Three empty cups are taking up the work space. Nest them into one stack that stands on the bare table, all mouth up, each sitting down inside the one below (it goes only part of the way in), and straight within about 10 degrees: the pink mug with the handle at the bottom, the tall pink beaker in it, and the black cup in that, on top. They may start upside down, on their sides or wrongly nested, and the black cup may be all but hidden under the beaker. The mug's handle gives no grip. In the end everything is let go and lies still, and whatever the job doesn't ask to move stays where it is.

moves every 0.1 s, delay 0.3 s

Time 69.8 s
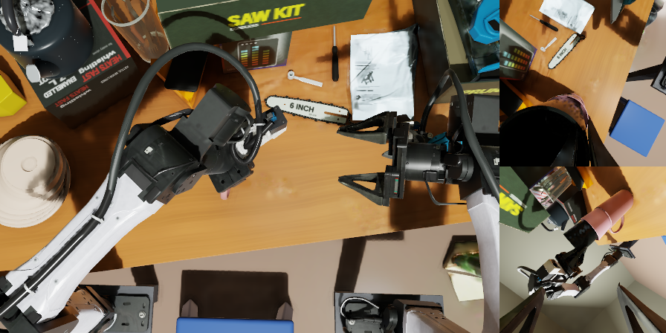C578 R539668291407533517515575436091 L502681295541589522546501411011

L499496493499514499490
L503494496500509498490
L505493498501505497490
L505494498500503498490
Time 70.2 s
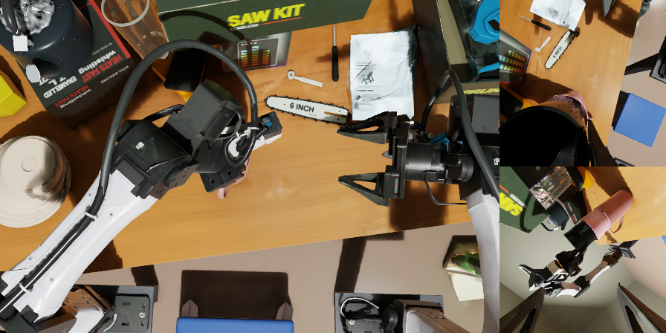C578 R539668291407533517515575436091 L499682294542589517536500407011

L504494498
L504494499
L504496499
L502499499
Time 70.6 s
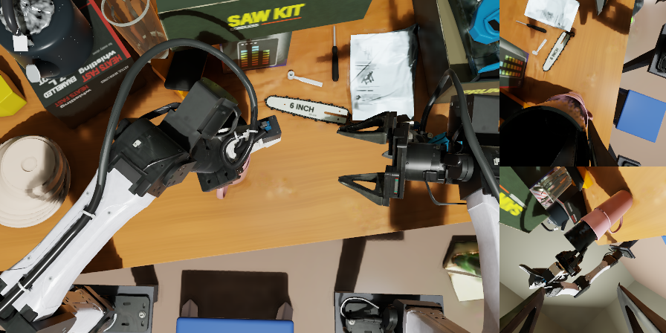C578 R539668291407533517515575436091 L499681293543589515531501405011

L501501499
L501502500
L501502500
L501502500
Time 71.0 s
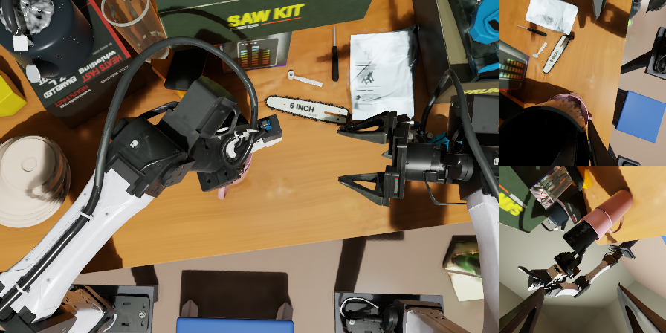C578 R539668291407533517515575436091 L500680293545588515530500405011

L501502500
L501502500
L501502500
L501502500
L501502500
L501502500
L501502500
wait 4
L501500501500494500490
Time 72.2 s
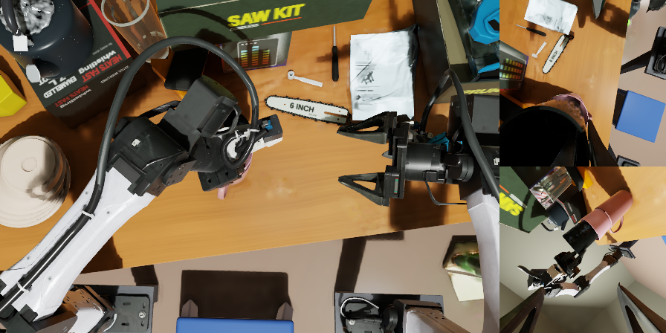C578 R539668291407533517515575436091 L500680293545588514530500405011

L502500503500488499490
L502500504500484499490
L502502503501482500490
L498505500500485502490
L494508498500489502490
L491509496501493502490
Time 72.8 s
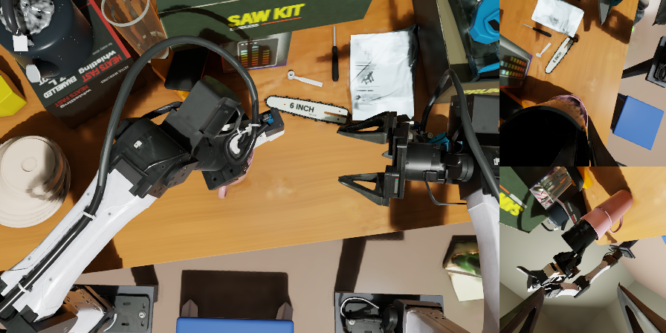C578 R539668291407533517515575436091 L502679295545587518539499408011

L491509495501496502490
L492504494502497501490
L494500495504498500490
L494499495504498500490
